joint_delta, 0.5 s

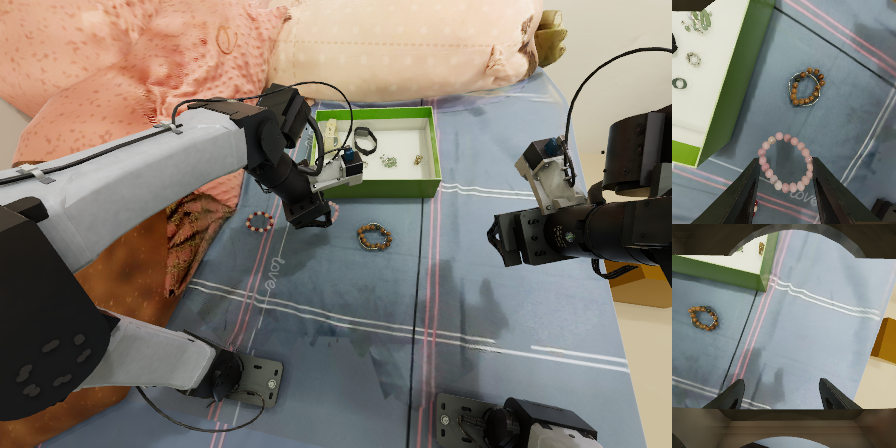R joints -1 69 57 -55 -7 -19, 273 -215 160, 40 12 -91, 33 -95 2, 82. L joints -13 95 67 -54 19 47, 301 102 99, 7 -35 -94, -89 -45 10, 54. Camera 64 -5 565, 41 15 -90, 17 -98 -8

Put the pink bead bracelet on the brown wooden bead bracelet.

R495506490492490495501 L407533506536503454495
